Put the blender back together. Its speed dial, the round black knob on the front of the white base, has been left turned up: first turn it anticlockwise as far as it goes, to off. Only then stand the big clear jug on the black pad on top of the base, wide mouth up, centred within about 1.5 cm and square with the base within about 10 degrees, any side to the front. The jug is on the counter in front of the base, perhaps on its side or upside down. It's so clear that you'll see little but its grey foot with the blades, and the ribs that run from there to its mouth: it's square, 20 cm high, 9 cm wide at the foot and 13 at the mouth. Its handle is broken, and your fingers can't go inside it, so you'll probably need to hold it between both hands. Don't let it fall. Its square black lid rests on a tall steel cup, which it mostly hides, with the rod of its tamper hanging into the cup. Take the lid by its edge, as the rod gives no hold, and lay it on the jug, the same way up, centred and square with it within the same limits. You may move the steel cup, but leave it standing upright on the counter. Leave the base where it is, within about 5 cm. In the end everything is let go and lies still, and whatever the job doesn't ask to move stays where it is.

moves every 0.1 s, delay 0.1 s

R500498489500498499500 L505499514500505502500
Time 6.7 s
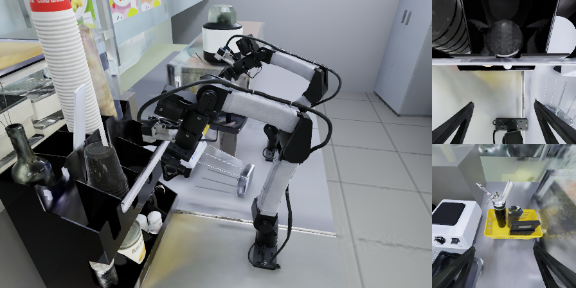C532 R502617572419556517520500598092 L472621416457590508520501598092

R500496478499495499500 L509498529500510505500
R500493474500494499500 L512496536500512507500
R500491474500494500500 L516491536501512509500
R501488473500494500500 L518490536502512509500
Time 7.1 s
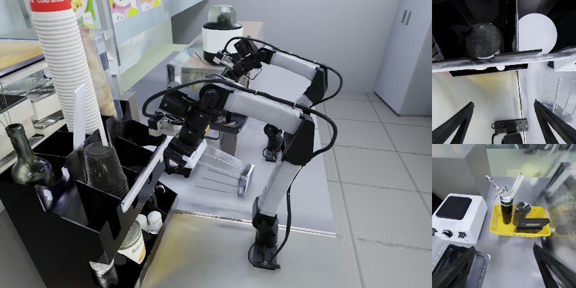C532 R502619566421560510513502599092 L474622425456589513532502595092

R502488476500495501500 L517491533502511508500
R503487476501495501500 L520492532503511507500
R505489475501494501500 L522493532503512508500
R505488477501495501500 L521493529504511507500
